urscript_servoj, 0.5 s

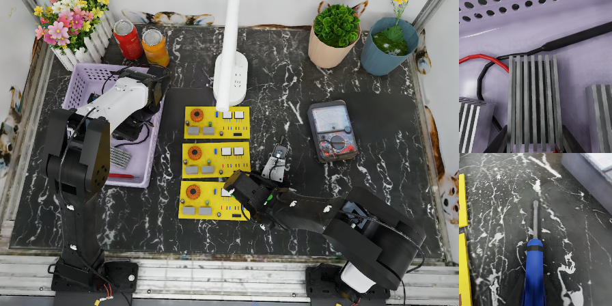R joints 52 101 38 -5 47 61, 283 -128 13, 74 -21 -64, -28 -96 -1, 17. L joints -15 128 92 -65 -35 -96, 383 294 27, 0 59 -81, 98 -18 -13, 45. Camera -2 -3 895, 35 -1 -94, 2 -100 2
servoj([0.9161, 1.7558, 0.6709, -0.0841, 0.8118, 1.0721]) # right
rq_move(209) # right
servoj([-0.2652, 2.2271, 1.6017, -1.1328, -0.6100, -1.6755]) # left
rq_move(132) # left

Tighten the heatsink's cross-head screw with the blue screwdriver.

servoj([0.9191, 1.6731, 0.6830, -0.1359, 0.8079, 1.0684]) # right
rq_move(255) # right
servoj([-0.2798, 2.0741, 1.5877, -1.1314, -0.5919, -1.6915]) # left
rq_move(255) # left
